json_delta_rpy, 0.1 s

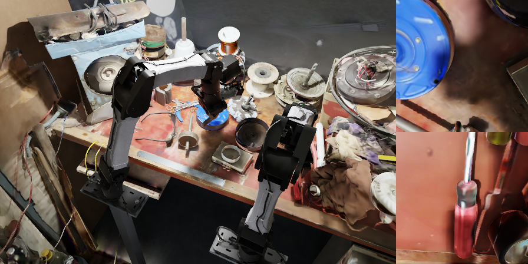R 277 -277 70, -9 -25 -96, 40 -90 20, 41. L 359 45 123, 14 -3 -99, -62 -78 -7, 16. Camera -400 -253 999, 58 27 -77, 43 -90 0

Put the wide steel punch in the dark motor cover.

{"right": {"grip": 0.46}, "left": {"position": {"x": 3.1, "y": -8.4, "z": 0.3}, "rotation": {"roll": -0.8, "pitch": -0.2, "yaw": 0.6}, "grip": 0.00}}
